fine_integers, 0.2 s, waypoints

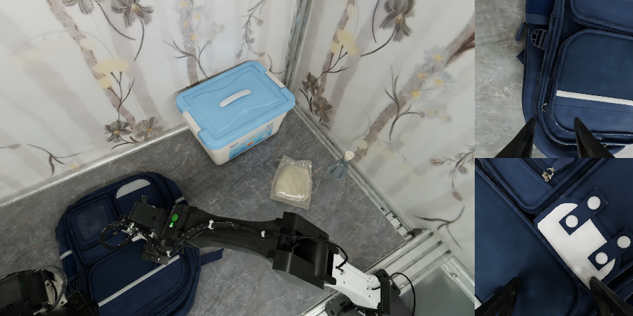R 395 105 52, 29 35 -89, 77 -64 0, 85. L 297 302 104, 16 -3 -99, 22 -97 6, 48. Camera 145 -9 787, 44 -24 -87, -48 -88 0
39539,10469,5217,-26065,-12232,-6266,8492,29673,30247,10418,30677,3502,2348,4779

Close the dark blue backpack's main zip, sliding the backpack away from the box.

38578,10040,3546,-26328,-12531,-5560,8498,32253,32412,9737,30636,-929,2911,4768
